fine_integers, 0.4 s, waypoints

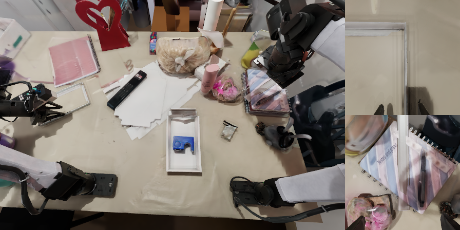R 378 -325 181, 27 -39 -88, -82 -58 1, 80. L 272 496 39, 31 -49 -81, -85 -53 -1, 33. Camera 57 -10 580, 37 4 -93, 5 -100 -2
37825,-32474,18118,25192,-13041,6316,7971,27241,49613,3869,23913,-13393,7785,3328

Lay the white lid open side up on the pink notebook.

37802,-32476,18097,25191,-13040,6309,8000,26703,49041,1782,23784,-13191,7628,3236
